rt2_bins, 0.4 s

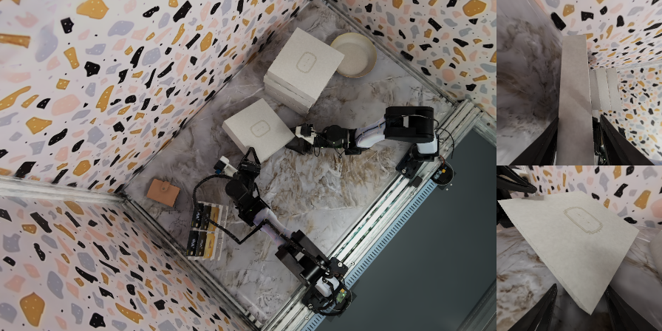R 421 -45 25, 82 48 -31, 50 -87 -2, 66. L 497 110 93, 50 -82 -29, -9 -38 92, 54. Camera 367 282 1164, 10 -13 -99, -79 -62 0

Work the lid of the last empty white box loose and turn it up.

0 128 128 128 128 128 128 77 128 129 128 129 128 129 136
